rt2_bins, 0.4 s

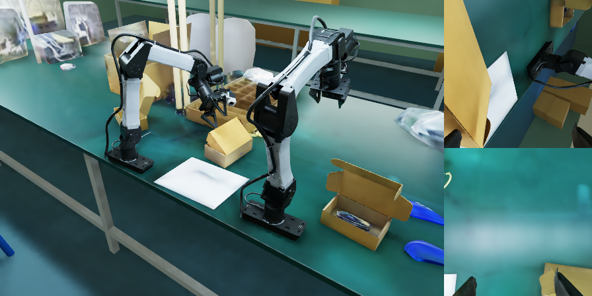R 272 -353 323, 47 -1 -88, 0 -100 1, 63. L 225 31 174, -32 -75 -58, -21 -54 82, 92. Camera -732 -579 785, 71 44 -55, 53 -85 0

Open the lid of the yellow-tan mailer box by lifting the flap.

0 128 128 128 128 128 128 82 115 91 130 155 117 127 0
